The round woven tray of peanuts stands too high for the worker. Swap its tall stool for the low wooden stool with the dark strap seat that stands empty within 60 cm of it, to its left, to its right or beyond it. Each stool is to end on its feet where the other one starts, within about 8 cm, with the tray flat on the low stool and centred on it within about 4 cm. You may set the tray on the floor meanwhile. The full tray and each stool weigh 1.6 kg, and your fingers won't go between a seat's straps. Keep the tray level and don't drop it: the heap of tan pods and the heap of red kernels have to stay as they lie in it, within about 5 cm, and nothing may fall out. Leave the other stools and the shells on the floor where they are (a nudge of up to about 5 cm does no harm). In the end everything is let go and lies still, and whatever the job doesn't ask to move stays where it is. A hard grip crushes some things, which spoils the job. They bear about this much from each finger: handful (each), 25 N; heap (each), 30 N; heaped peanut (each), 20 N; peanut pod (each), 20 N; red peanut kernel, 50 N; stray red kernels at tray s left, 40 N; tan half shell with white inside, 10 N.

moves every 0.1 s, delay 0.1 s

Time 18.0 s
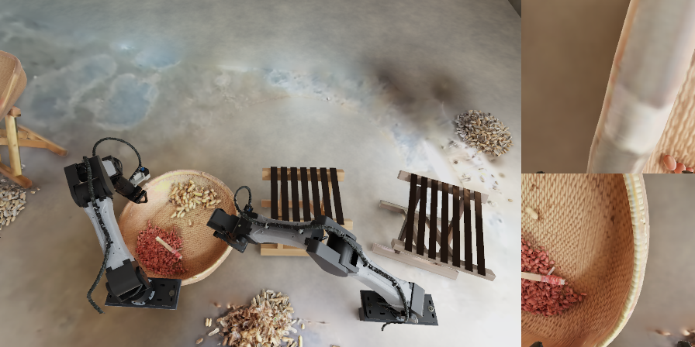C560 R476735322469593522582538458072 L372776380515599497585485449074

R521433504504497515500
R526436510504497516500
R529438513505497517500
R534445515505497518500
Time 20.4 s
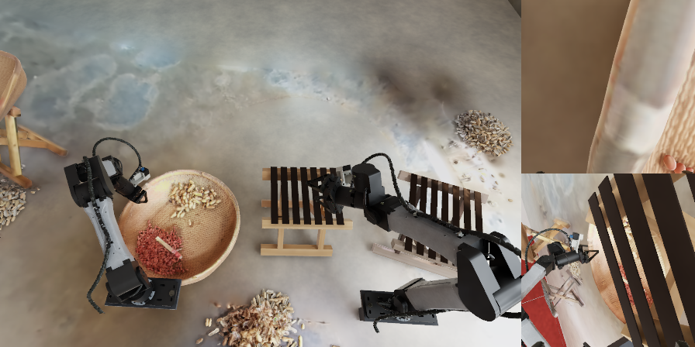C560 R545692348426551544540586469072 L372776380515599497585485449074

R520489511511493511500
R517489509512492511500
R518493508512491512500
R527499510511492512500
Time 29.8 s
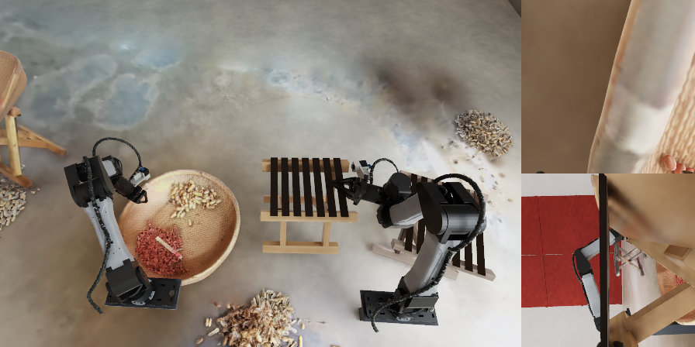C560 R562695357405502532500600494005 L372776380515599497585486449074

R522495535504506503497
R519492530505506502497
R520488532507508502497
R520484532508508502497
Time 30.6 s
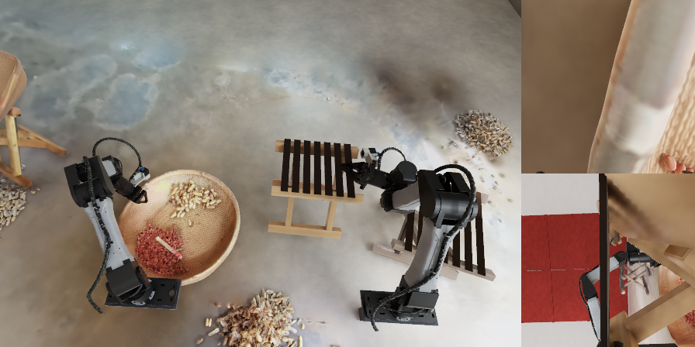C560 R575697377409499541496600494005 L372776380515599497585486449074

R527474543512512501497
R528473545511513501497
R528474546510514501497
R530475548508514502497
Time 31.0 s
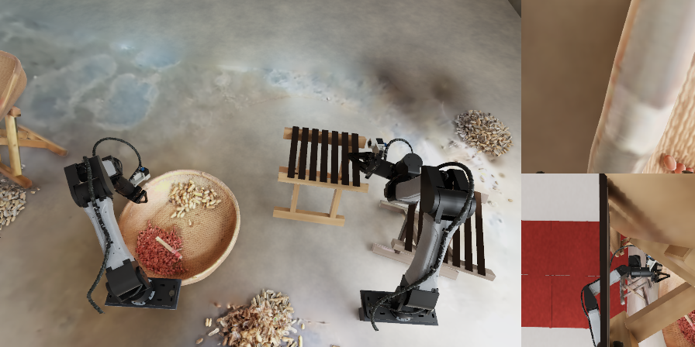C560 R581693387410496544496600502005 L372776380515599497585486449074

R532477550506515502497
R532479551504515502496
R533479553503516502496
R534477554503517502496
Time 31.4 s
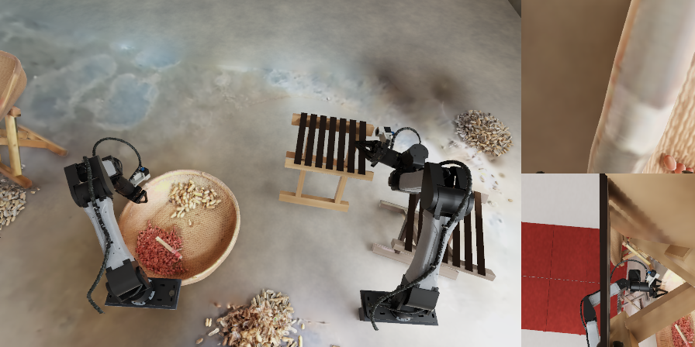C560 R588691397412494547497600507005 L372776380515599497585486449074

R534475554504518502496
R535473555505519502496
R536470557506520502496
R537467558507520502496
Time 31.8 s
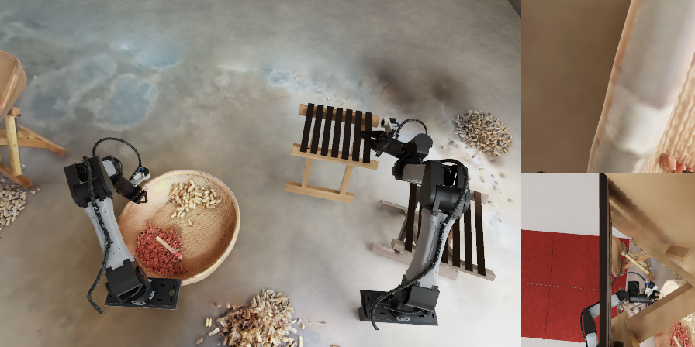C560 R595690408413494549497600507006 L372776380515599497585486449074

R538464560508522502496
R540461560508523502496
R540459559509523502496
R542460560510524502496
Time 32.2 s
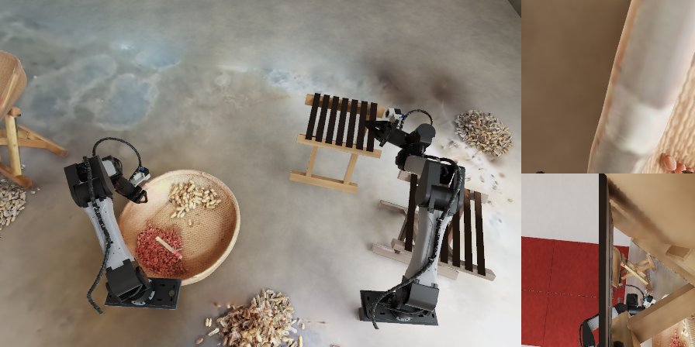C560 R601689420415493553497600508006 L372776380515599497585486449074

R543460560511524501496
R537460551510523501496
R533473543509522502496
R529483537509520502496
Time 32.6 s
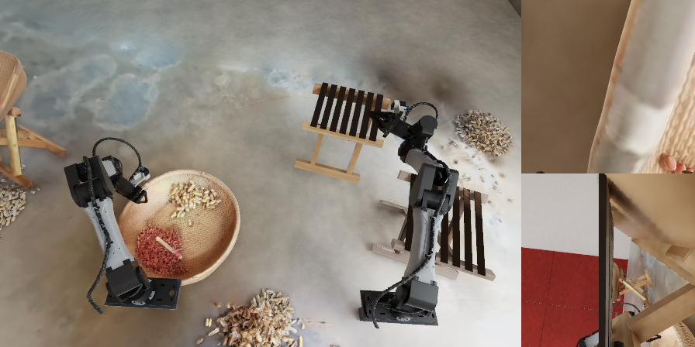C560 R608691432420492559498599510006 L372776380515599497585486449074

R523494531508517501496
R519501526507516501496
R517487522507516501496
R515483519504514501496
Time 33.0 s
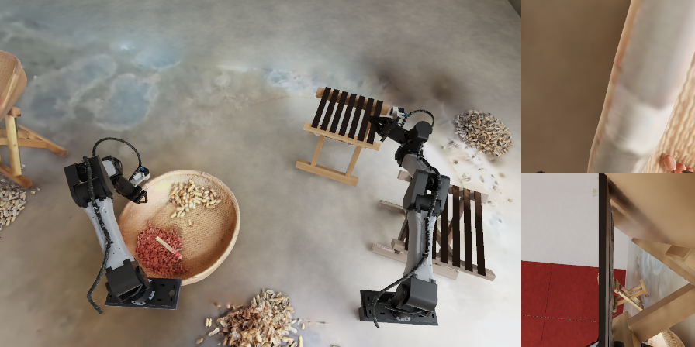C560 R611707435422495563496600504006 L372776380515599497585486449074

R514478519503513500496
R512472518506512498496
R510486517501511499496
R510501516496511499496
R510506516495511500496
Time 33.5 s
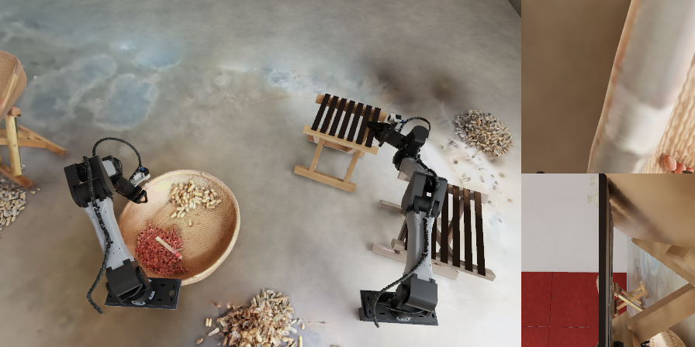C560 R612710435423496564495600500006 L372776380515599497585486449074

R509520514490511501496
R508534512485511502496
R507534512486511502496
R505543510483510502496
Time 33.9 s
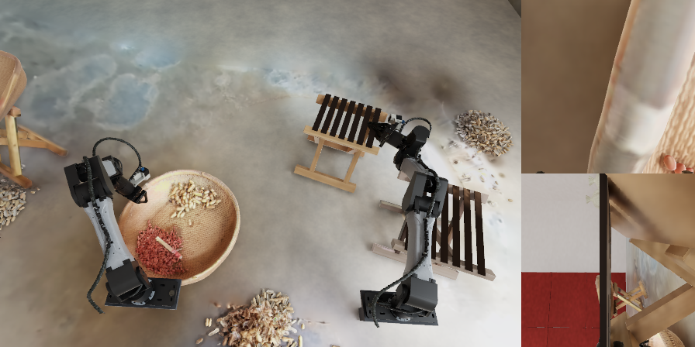C560 R613711435423496564495600500005 L372776380515599497585486449074

R504553508480510503496
R504555508479510503540
R504558508478511503540
R503553507479509503540
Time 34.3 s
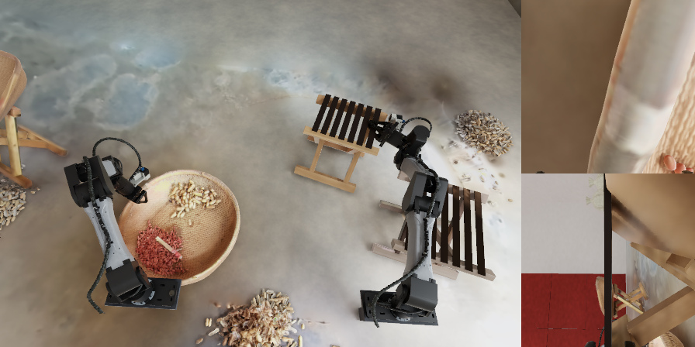C560 R614709436425496566495600501043 L372776380515599497585486449074

R501552504479507503540
R499538503483505503540
R498525504486504502521
R498514504489503502500
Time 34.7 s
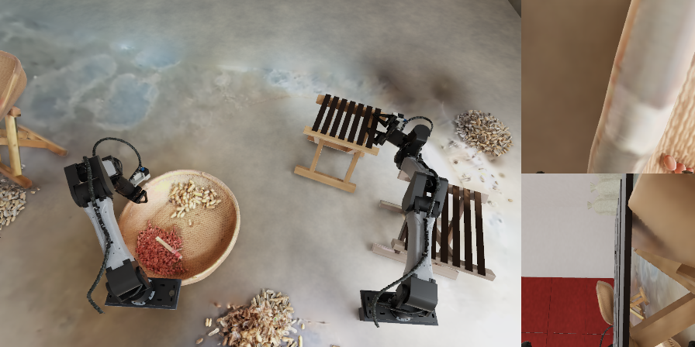C560 R614709437425496566495600501090 L372776380515599497585486449074

R497505503492502501500
R497504503492502501500
R497508503491502501500
R498522504488503502500
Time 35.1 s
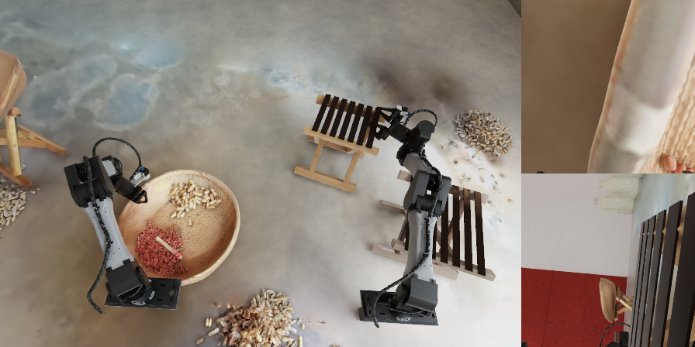C560 R614700436424492565496600508091 L372776380515599497585486449074

R498524504488503502500
R498524505488503502500
R498524505488503502500
R498524505488503502500
R498524504488503502500
R498524504488503502500
R498524504488503502500
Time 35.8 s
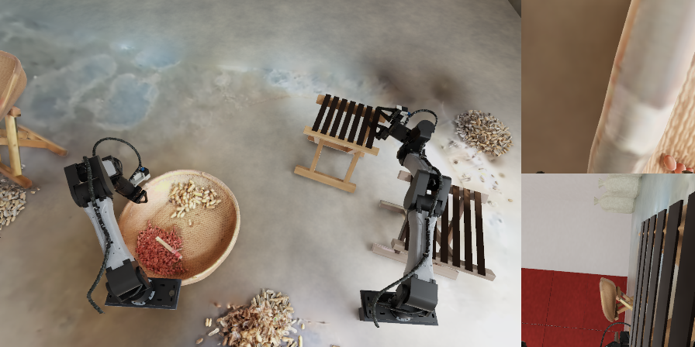C560 R613700436424493565497600507091 L372776380515599497585486449074

R498523504489502502500
R499523504489502502500
R502523503489502503500
R504521501490502503500
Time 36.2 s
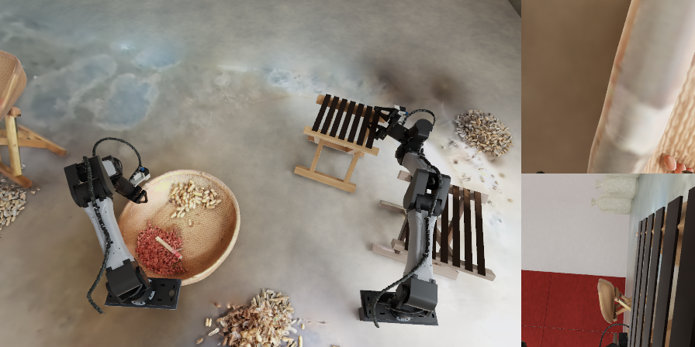C560 R612701437425495566497600505091 L372776380515599497585486449074

R505517500492501502500
R504514500493501502500
R504507500497500501500
R503504500
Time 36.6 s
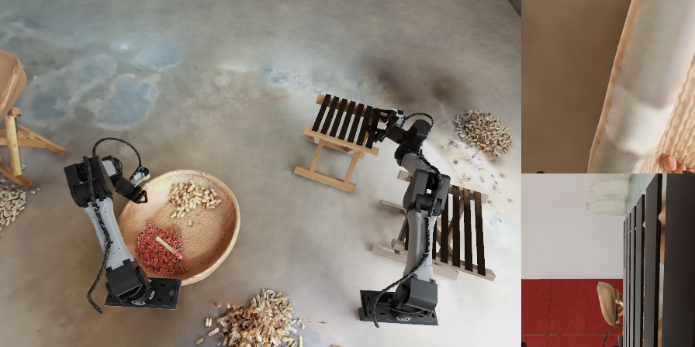C560 R612705438426498567495600498091 L372776380515599497585486449074

R502502499
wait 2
R510501499500502500500
R520501499500503500500
R535502498499507500500
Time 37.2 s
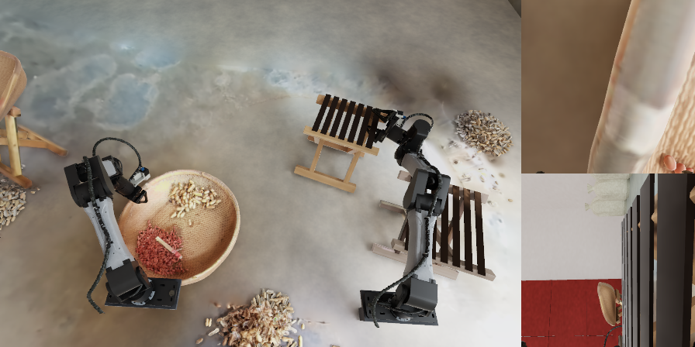C560 R613705438426498567495600497091 L372776380515599497585486449074

R545502496497509500500
R547503495496510500500
R546504492491513500500
R543499491487515499500
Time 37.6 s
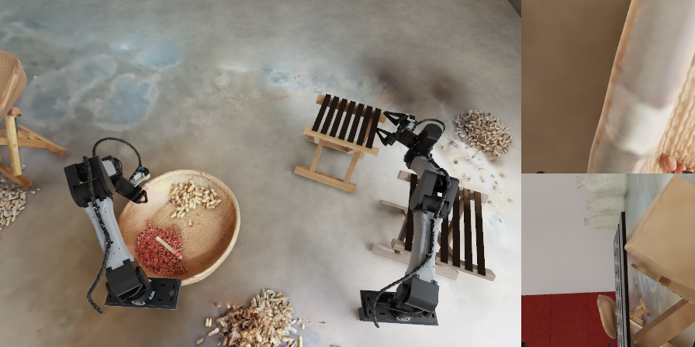C560 R628710436433501575493599492091 L372776380515599497585486449074

R528490494491512498500
R518487492490511496500
R512495488486512495500
R507507479480513496480
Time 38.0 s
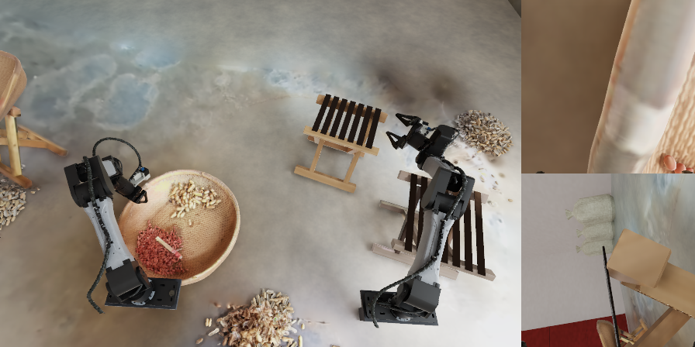C560 R637709433444513582493598480091 L372776380515599497585486449074

R505510476477514495480
R505510473477514494489
R506510471477515492500
R507510469477515492500
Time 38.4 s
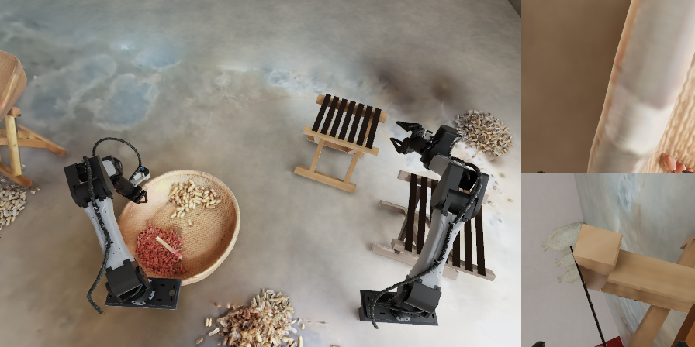C560 R639712426457533584492591459071 L372776380515599497585486449074

R507512468476515492500
R508512468476515492500
R508514466476516492500
R507516465475516492500
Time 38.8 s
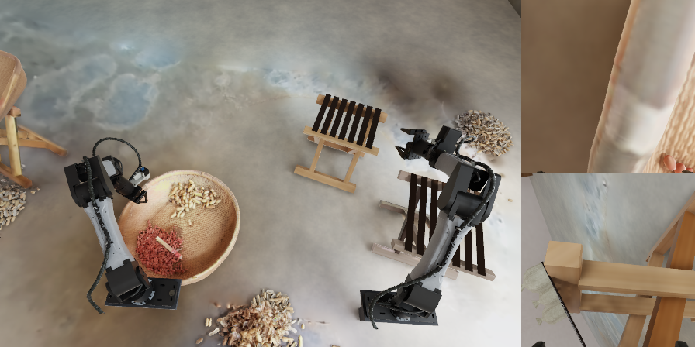C560 R643714417473554580490581442071 L372776380515599497585486449074

R508516463475517492500
R507518462475517493500
R506519460475518494500
R505521458474518494500
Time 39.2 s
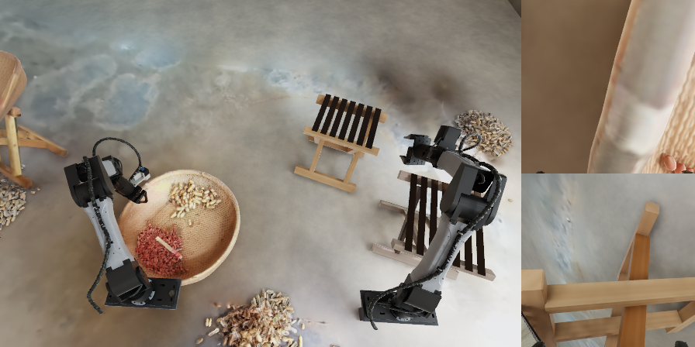C560 R646719409490572569486568428071 L372776380515599497585486449074

R504522457474518494500
R503521458475517494500
R502519460478516495500
R501514467482513496500
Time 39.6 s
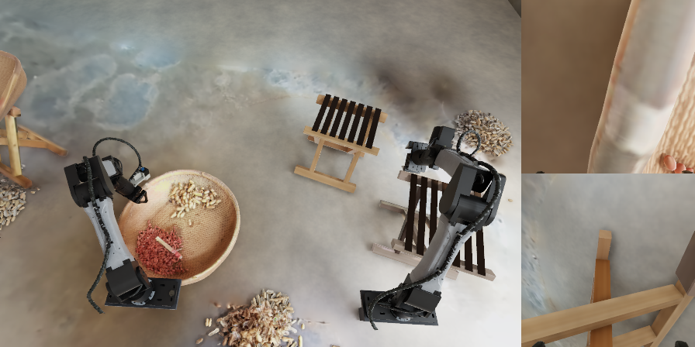C560 R648725400503585553478552417071 L372776380515599497585486449074

R501510470485511497500
R501508474487509497500
R500506476489508497500
R499504481491507498500
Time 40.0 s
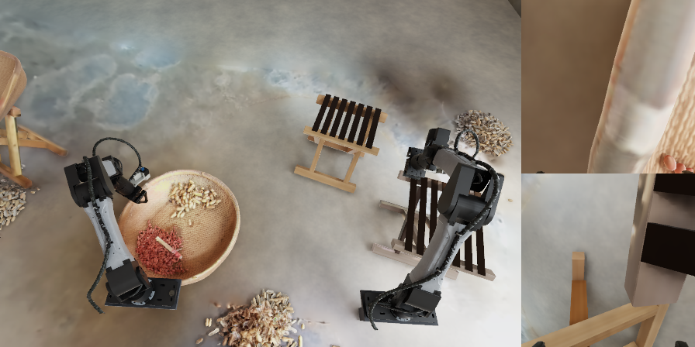C560 R650729394510590542472543414071 L372776380515599497585486449074

R498503482492506498500
R497503483492505498500
R498503483492505498500
R497502485493504499500
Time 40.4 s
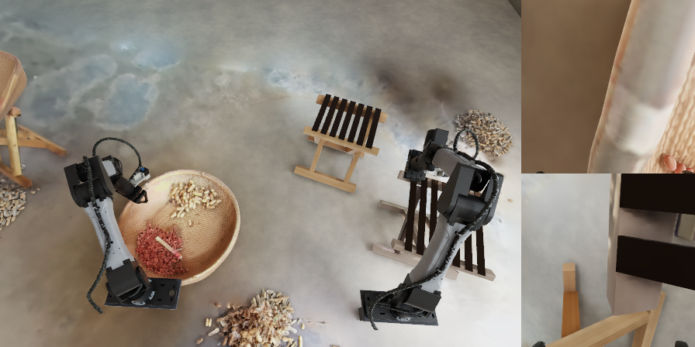C560 R651730391513592537469539413071 L372776380515599497585486449074

R497502486493504499500
R497502486493504499500
R497501489495504499500
R497500491496503499500
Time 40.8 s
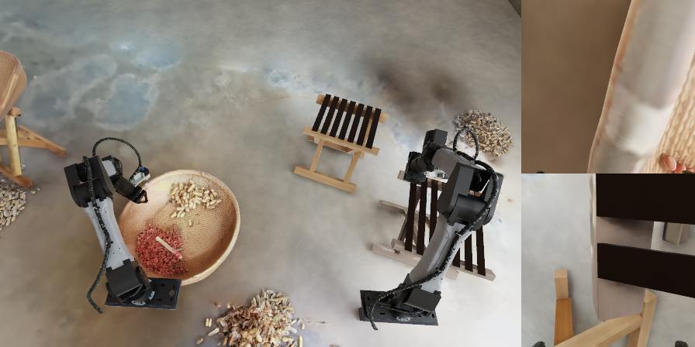C560 R651731389515593533467536413071 L372776380515599497585486449074

R497500493497502499500
R496500493497502499500
R496500493497501499500
R496500493497501500500
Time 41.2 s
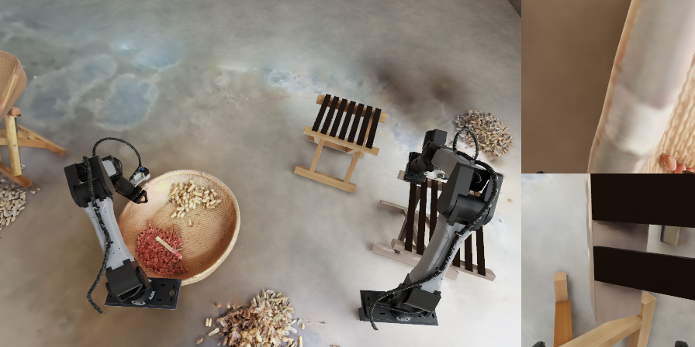C560 R651731389516593533467536413071 L372776380515599497585486449074

R496500494497501500500
R498499494
R499499496
R500498498
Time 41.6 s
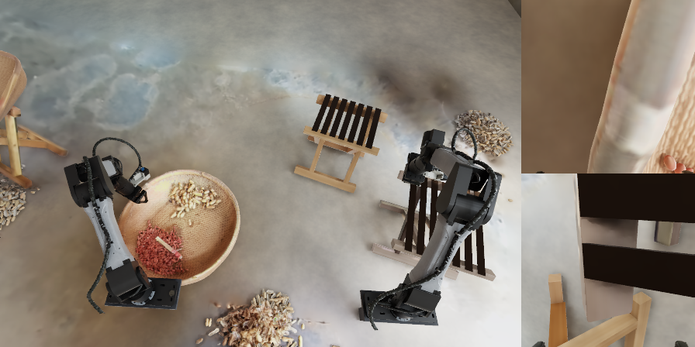C560 R650731387516594530466534412071 L372776380515599497585486449074

hold
hold
hold
hold
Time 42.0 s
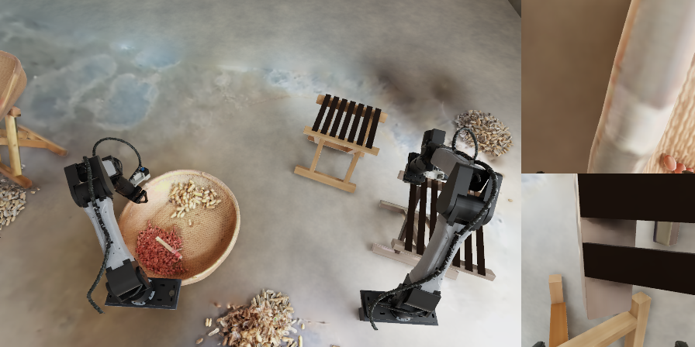C560 R650730387516594530466534412071 L372776380515599497585486449074

hold
R502515504
R505529508
R508542512
R510556514
R509551512
R509542511
